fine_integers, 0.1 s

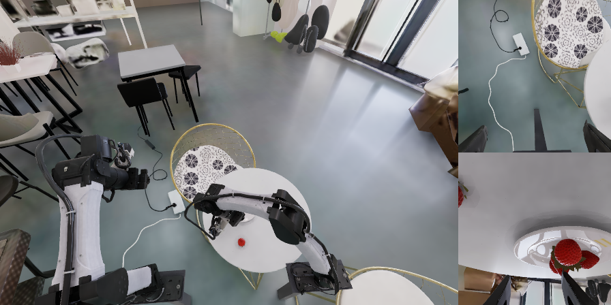R 237 -17 68, 24 -42 -88, 78 62 -9, 48. L 271 349 307, 48 -1 -88, 0 -100 1, 92. Camera -103 32 837, 68 -3 -74, -5 -100 -1
23709,-1700,6764,11472,24479,-4042,4780,27073,34862,30669,30281,-12,7794,9180

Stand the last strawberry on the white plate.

15694,-1288,9292,12441,24344,-3410,4766,27083,34858,30681,30277,-17,7804,9180
